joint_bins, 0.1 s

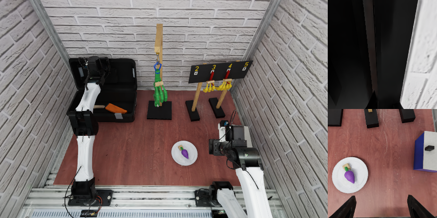R joints 1 42 54 -66 1 0, 195 -307 210, 57 -1 -82, -1 -100 1, 77. L joints 2 149 150 -6 2 -90, 737 323 294, 99 0 -11, 11 0 99, 14. Camera -140 -39 904, 62 -1 -79, 0 -100 1

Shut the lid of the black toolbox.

128 128 128 128 128 128 210 128 129 131 124 128 128 10
